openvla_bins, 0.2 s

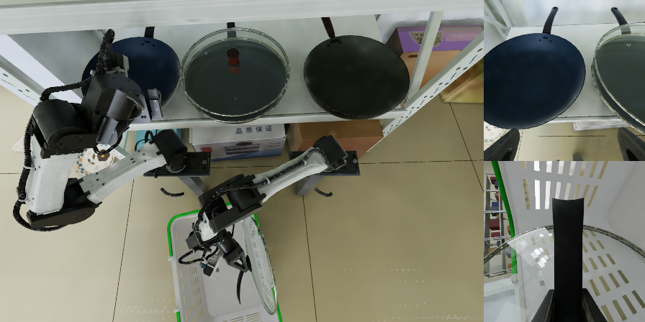R 6 370 821, 58 81 9, -23 6 97, 26. L -258 -164 589, 0 -58 82, 100 -1 -1, 94. Camera 1082, -4 -35 -94

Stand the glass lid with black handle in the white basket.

128 128 128 128 128 128 0 128 128 128 128 128 128 255
